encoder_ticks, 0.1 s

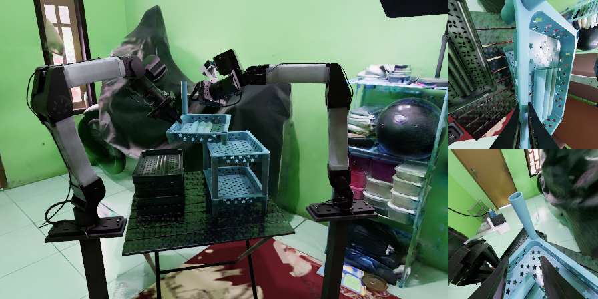R joints 71 97 96 -23 23 30, 232 58 341, 64 66 -38, 58 -75 -33, 50. L joints -45 76 83 -63 23 -46, 182 124 276, 8 -65 -76, -14 -76 63, 12. Camera -832 102 504, 94 -13 -31, -13 -99 0
2851,3151,3136,1789,2307,2392,50,1535,2918,2998,1332,2315,1525,12

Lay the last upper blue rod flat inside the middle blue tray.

2844,3148,3117,1874,2335,2324,50,1535,2918,2998,1332,2315,1525,0
